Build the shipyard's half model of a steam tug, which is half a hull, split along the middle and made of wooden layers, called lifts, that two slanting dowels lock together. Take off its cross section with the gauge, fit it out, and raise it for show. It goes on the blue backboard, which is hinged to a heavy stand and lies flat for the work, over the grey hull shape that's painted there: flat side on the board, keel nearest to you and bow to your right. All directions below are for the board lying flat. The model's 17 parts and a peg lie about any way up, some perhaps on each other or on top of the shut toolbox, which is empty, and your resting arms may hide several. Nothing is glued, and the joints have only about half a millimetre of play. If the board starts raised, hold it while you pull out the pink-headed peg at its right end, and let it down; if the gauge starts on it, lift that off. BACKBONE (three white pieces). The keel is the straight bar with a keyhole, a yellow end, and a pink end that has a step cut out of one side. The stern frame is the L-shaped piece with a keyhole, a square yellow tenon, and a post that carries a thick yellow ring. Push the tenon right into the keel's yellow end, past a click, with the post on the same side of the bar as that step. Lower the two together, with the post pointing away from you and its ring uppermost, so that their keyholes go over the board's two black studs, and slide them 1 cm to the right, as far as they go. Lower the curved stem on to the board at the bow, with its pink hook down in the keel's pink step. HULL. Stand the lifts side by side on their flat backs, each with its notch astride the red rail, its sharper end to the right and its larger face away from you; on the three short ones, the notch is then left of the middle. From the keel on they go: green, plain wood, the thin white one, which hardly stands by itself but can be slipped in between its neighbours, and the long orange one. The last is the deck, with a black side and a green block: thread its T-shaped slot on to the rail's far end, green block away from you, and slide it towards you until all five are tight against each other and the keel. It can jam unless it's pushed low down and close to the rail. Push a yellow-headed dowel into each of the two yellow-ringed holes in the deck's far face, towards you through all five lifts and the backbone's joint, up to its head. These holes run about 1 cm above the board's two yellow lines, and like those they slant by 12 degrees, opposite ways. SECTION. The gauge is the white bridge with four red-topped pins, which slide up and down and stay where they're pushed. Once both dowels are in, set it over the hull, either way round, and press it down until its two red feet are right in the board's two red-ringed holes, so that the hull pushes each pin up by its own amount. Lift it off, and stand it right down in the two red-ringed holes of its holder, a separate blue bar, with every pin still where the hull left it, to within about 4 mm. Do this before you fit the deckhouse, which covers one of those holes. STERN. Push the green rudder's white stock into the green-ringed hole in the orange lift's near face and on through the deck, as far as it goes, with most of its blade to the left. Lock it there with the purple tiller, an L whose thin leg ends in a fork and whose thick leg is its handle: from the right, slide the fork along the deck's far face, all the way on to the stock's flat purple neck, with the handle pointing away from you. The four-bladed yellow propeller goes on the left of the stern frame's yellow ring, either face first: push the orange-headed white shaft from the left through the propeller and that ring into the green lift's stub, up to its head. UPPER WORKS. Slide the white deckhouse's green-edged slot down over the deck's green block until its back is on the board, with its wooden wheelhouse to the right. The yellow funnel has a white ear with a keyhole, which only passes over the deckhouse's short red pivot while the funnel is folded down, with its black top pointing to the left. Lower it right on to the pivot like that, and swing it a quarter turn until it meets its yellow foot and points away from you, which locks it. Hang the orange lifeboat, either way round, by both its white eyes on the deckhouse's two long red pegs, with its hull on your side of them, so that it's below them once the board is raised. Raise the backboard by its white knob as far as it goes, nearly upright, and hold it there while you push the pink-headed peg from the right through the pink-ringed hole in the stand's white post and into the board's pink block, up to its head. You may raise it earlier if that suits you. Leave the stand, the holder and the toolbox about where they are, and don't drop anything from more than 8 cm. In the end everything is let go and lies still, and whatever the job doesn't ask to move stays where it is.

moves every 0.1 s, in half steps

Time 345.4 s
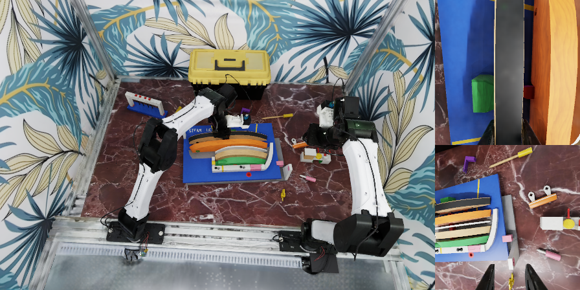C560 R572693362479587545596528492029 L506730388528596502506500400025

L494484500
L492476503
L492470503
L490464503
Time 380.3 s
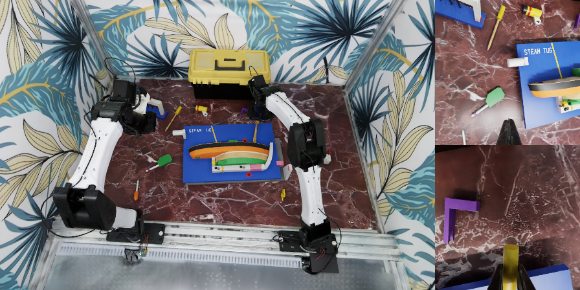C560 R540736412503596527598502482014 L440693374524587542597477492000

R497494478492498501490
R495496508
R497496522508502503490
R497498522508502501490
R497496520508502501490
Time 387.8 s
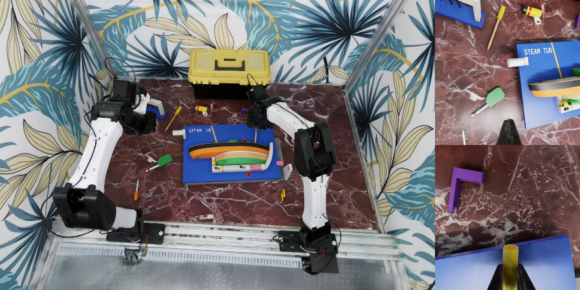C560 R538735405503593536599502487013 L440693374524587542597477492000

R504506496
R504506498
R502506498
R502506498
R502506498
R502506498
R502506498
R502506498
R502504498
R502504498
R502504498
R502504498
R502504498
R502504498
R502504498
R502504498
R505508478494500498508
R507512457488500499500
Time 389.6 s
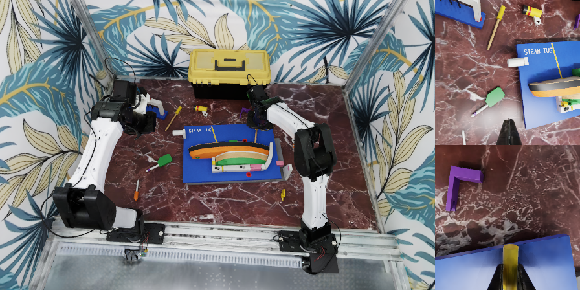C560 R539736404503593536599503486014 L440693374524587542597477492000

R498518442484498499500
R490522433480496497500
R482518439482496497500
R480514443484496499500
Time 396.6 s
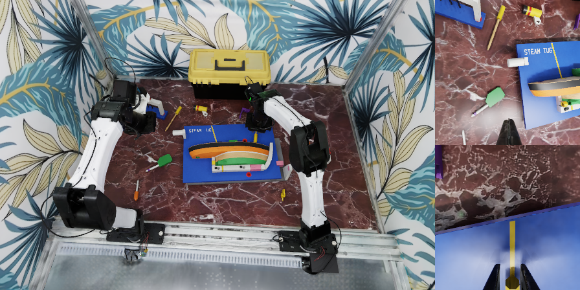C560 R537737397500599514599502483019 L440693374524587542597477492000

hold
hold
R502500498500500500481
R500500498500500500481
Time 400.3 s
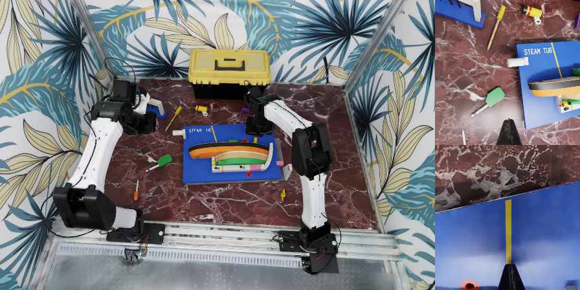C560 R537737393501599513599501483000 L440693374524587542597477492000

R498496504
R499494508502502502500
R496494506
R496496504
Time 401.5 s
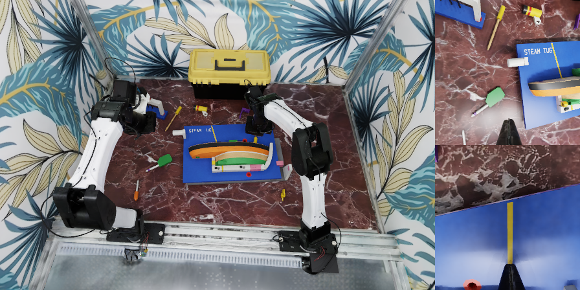C560 R536737393501599514599501483000 L440693374524587542597477492000

hold
R500480504 L498518496502512504540
R503460508 L493536490504524506540
R525434486506498504500 L491566483511546509540
R551426457508498507500 L487578479517562513515
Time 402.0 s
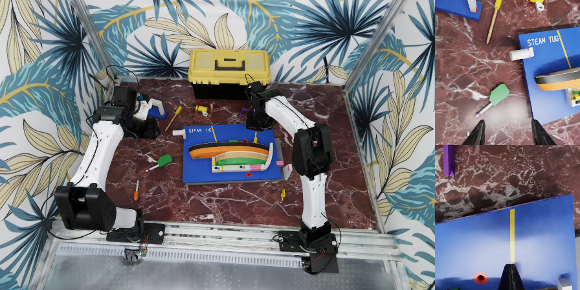C560 R538731394500599516598503482000 L439701371526589538596479482049

R575414425513496511500 L489580481523574515508
R579390425523492515500 L493578484529582514500
R576384431531490518500 L493578488531586514500
R570394433531486518500 L493580486531588514500
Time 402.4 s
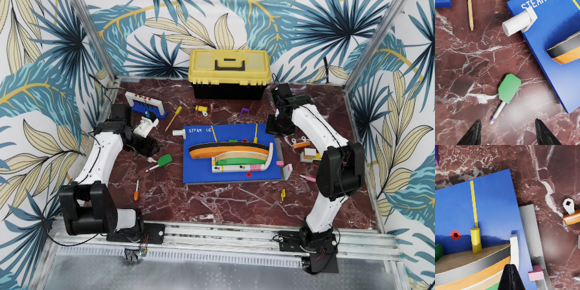C560 R553716381495597524598510480000 L436717366533589532585487448053

R568408429529486516500 L495572490531584512500
R568414429527484516500 L497570492529578510500
R560422432525484514500 L500560494523566509500
R552428435521482513500 L502550494520556507500
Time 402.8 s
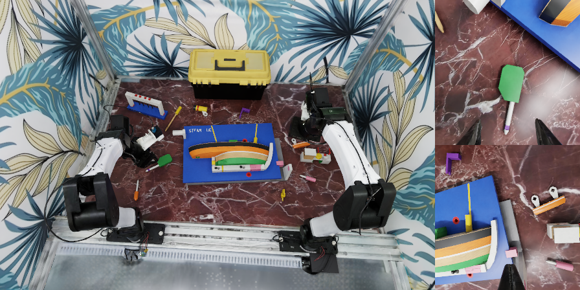C560 R567701371488591539596520482000 L434728364538588528563498422053

R534446442517482511500 L502532498516542503500
R525460448513482509500 L502522498512532501500
R509478459507482508500 L504512498508520497500
R502486468504484506500 L506508496504512496500
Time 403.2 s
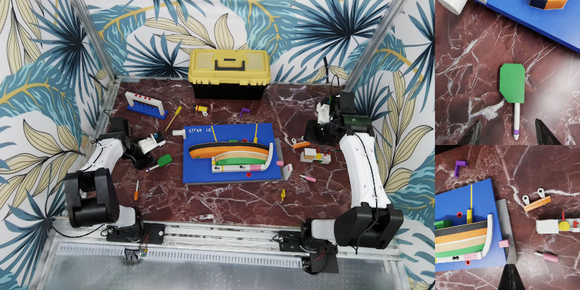C560 R573694365484588544596524486000 L433731365539588528550505414053

R493494478504486504500 L508508493502506494500
R489494487504488504500 L507508492500504494500
R487494491504490504500 L507506492498504494500
R490496493504490502500 L507504492498502494500
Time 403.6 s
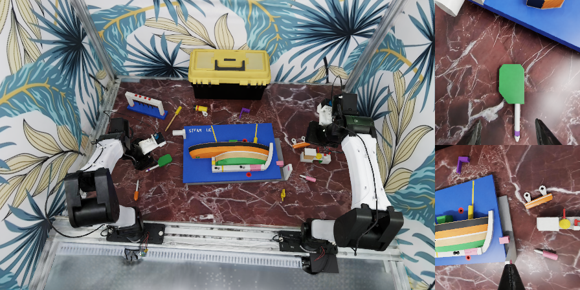C560 R573694364482588543596525488000 L434731364540587528549506413053

R492496493504492502500 L506504494498502494500
R492496495504492502500 L504504494
R494496494504494502500 L502504496
R496498496 L502502496
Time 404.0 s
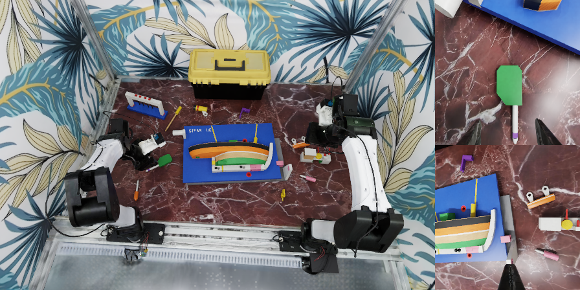C560 R572693363480588544596526492000 L434732364542586528548504413053

L502502496
hold
hold
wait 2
L508520505
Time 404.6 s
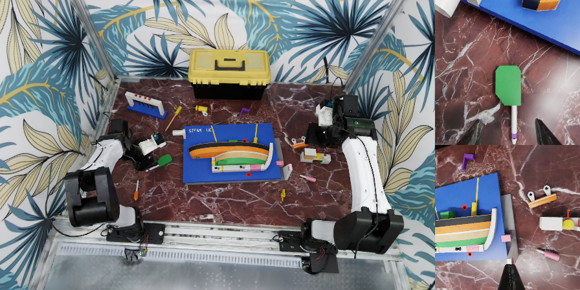C560 R572693363479588544596526493000 L434732364542586527548504413053

L517536513
L521546519500500502500
L520540525
L514528529506496506500
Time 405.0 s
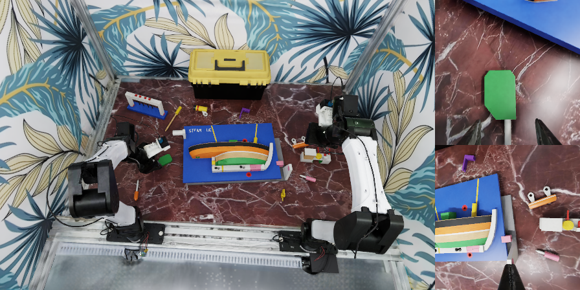C560 R572693363479587544596526493000 L438739364544587524547500412053

L508522530508494505500
L504518526506494506500
L501516522506496506500
L503516520504496506500
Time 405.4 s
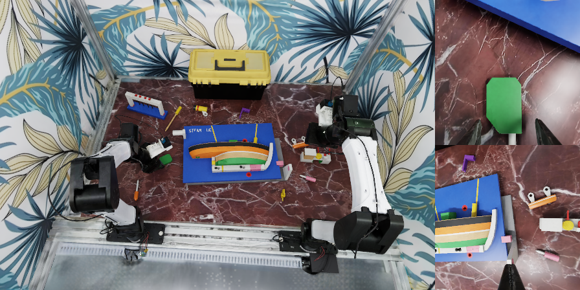C560 R572693363479587544596526493000 L439742366543587525548502412053

L505516518504496504500
L505518516502496504500
L503516516504496504500
L501510516504498506500
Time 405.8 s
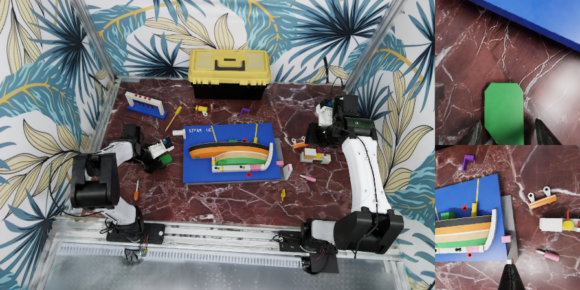C560 R572693363479587544596526493000 L440744366543587525548502412053

L499504514504498506500
L499502512504498504500
L499500512502496504500
L499500510
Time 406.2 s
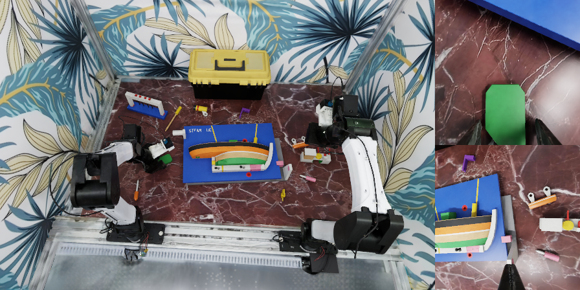C560 R572693363479587544596526493000 L440745367543587526548503412053

L499502510
L499500508
L499500508
L498498506
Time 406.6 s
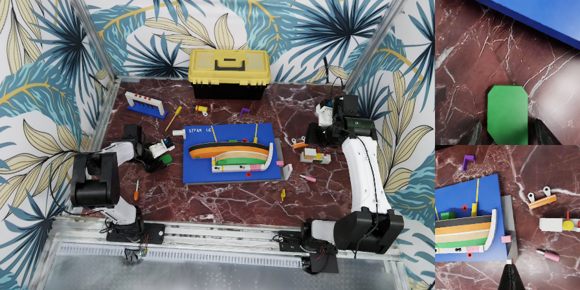C560 R572693363479587544596526493000 L440745367541587527549504413053

L498498506
L498498504
hold
L500496502
L500496502
L500496502
L500496502
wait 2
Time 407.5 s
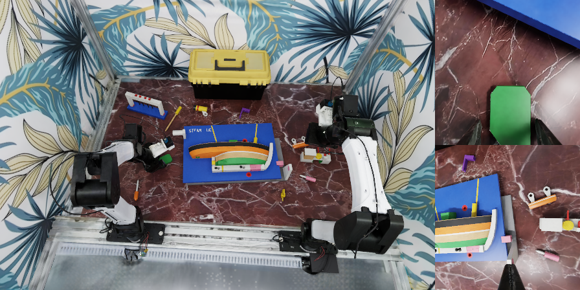C560 R572693363479587544596526493000 L440745368541587527549504413053

hold
hold
L500500500500502500460
L500500500500502500460
L500500500500502500463
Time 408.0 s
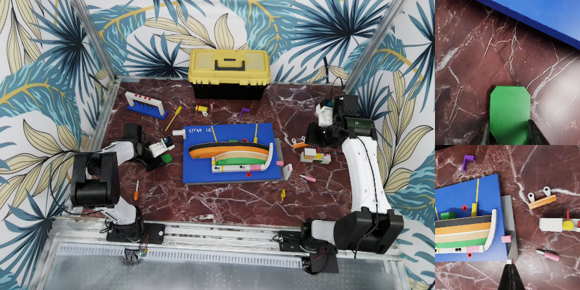C560 R572693363479587544596526493000 L440745368541587528549504413037

L500500498500502500463
L500500498500502500463
L502500498
hold
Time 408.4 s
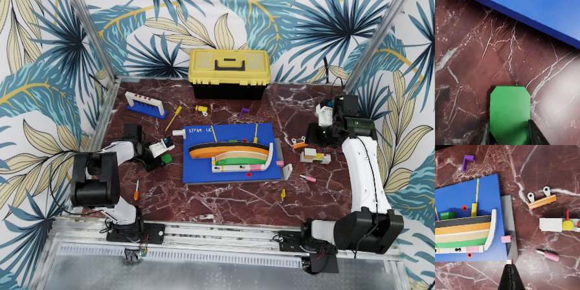C560 R572693363480587544596526493000 L440745368541587527549504413037

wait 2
R479502487495498514540 L502474498
R458506473492496529540 L502450498
R423510449483494553540 L531428484521516489490
R393508429477492572527 L558420470539530479490
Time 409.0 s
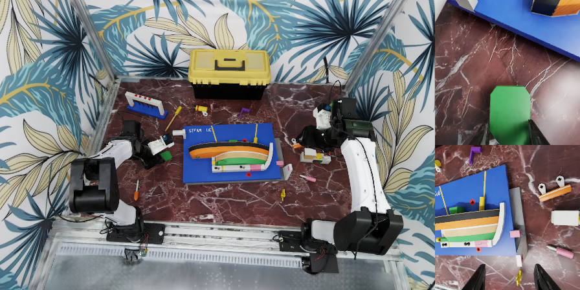C560 R567696359468586539592538492053 L441737368543585531546509412037

R372500418473490586520 L587430448550546471490
R364494415474490592507 L600442441554554466490
R360490415472488596500 L605442449560556464490
R358482417474488598500 L605436455564558462490
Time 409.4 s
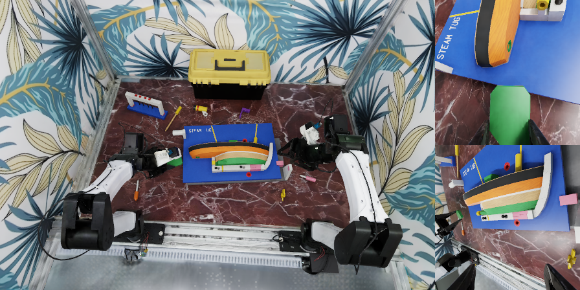C560 R550700346435572526570569484066 L455729358563569537526526407037

R365474427478488598500 L606428459570558461490
R371468432480490595500 L604424459570558459490
R392462447483492583500 L603422457572558459490
R411456462489492573500 L601418457574556459490
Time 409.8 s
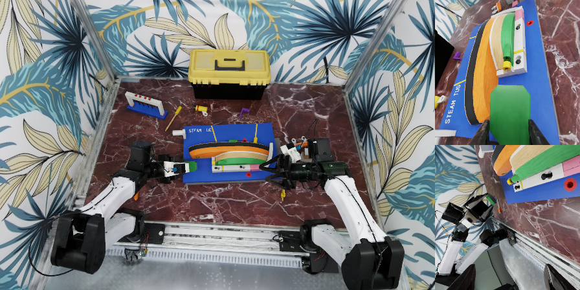C560 R532702334411543516539589475066 L471721350583545532506551414037

R430450476492494561500 L599416457574554459490
R441454482494494555500 L594412460573552457490
R449454483497494546500 L590410462571550457490
R453456485499494542500 L586410460569548457490
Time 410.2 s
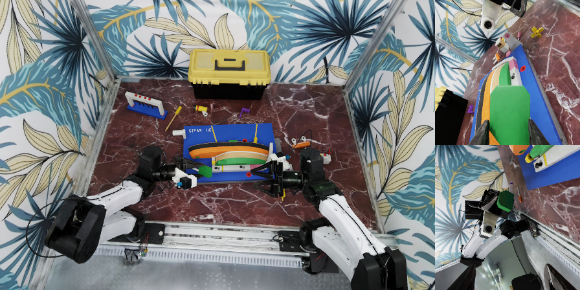C560 R524703330404525514520593468066 L484715344595525518495571430037

R459452487502494538500 L577412457567544458490
R465454488504496534500 L569412457567542458490
R474456494506498530500 L556420464560534462490
R478460497508500524500 L546424471556528464490
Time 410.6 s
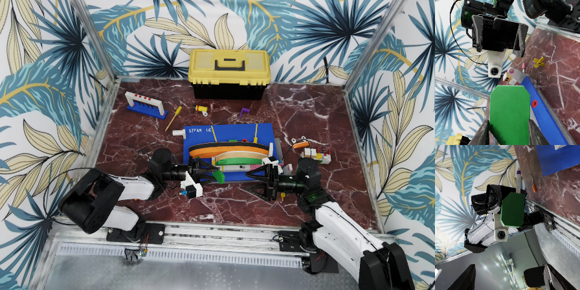C560 R518700326401510510505594465066 L497707337600506497493588453037

R484462501509502519500 L533432480546520471490
R488470501509502513500 L521446485535514476490
R494474500509502511500 L509462491523506484490
R496480500508500507500 L506474496515502489490
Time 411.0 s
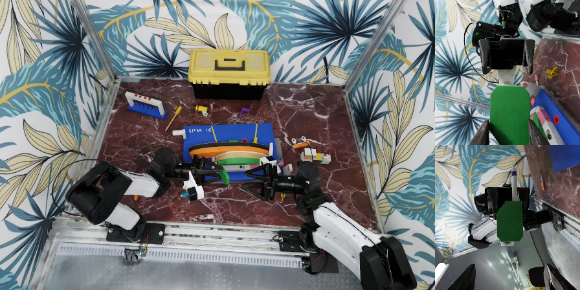C560 R517698326401504511500594466066 L501701335599498490498594466037

R496484500506500506500 L502482498509500491490
R496486498506500504500 L502484498508500493490
R496488498506498504500 L502486500506500494490
R498492498506498502500 L502488500506500496490
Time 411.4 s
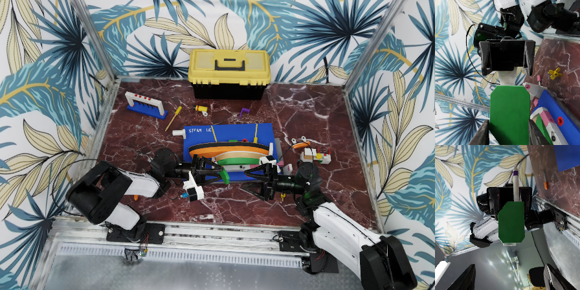C560 R517697326401502511499594467066 L501700334599497489500595468037

R500496500 L502490500
L500492500
L500496500
hold
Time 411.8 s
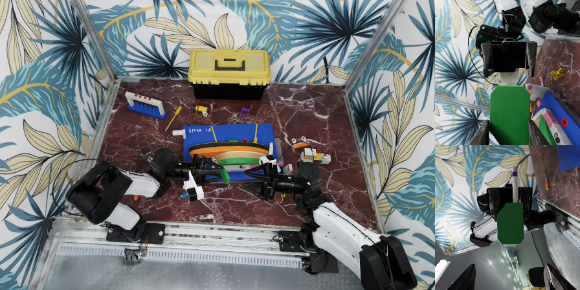C560 R517696326401502511498595468066 L501699334599495489501595470037

hold
hold
hold
R478500501502502500500
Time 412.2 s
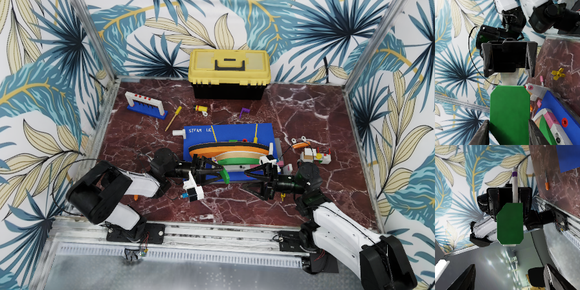C560 R516696326401502510498595468066 L501699334599495489501595470037

R458502503500504502500
R460500505
R463496516502510502500
R469488522502514504500
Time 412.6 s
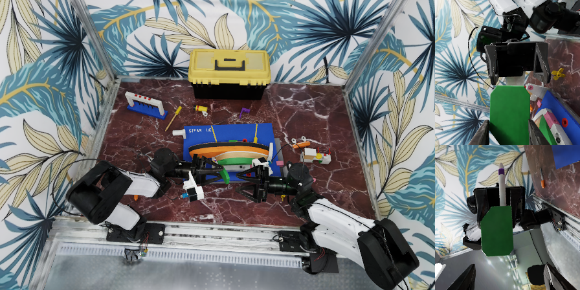C560 R510700325400504509501594466066 L501699334599495489501595470037

R471482516504510506500
R473482518504508506500
R477480520502508506500
R477480516502506506500
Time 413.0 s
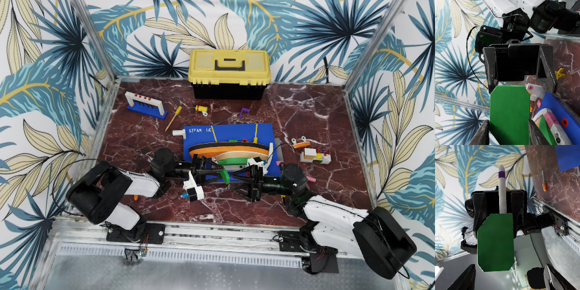C560 R506700326401504510501594467066 L501699334599495489501595470037

R483480511502506506500
R485482511500506506500
R483484511500506504500
R481484511
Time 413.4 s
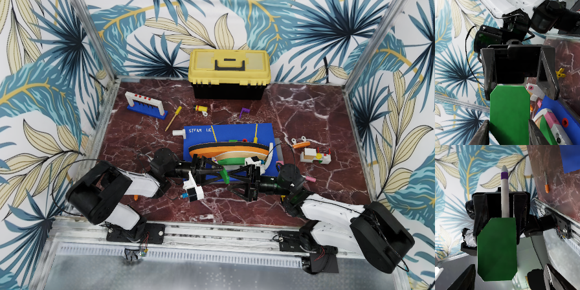C560 R504700327401504511500595468066 L501699334599495489501595470037

R481484509
R487486509
R491488509
R495488508
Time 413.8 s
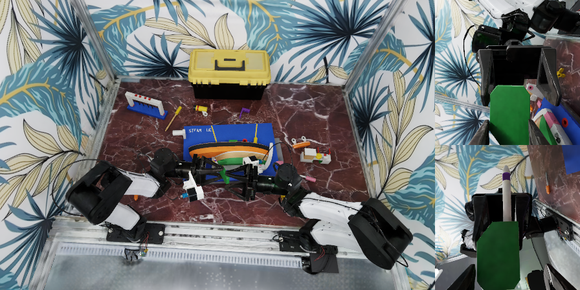C560 R502700327401504512500595468066 L501699334599495489501595470037

R496486506
R496486506
R496486506
R496488504
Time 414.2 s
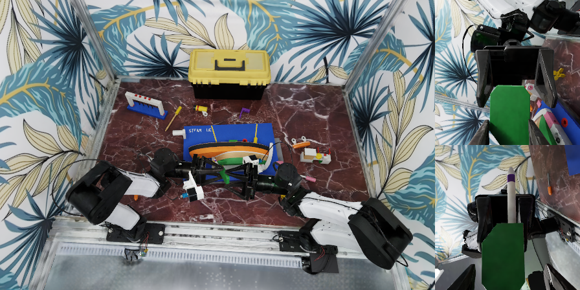C560 R502699328401503513499595468066 L501699334599495489501595470037

R498494502
hold
hold
hold
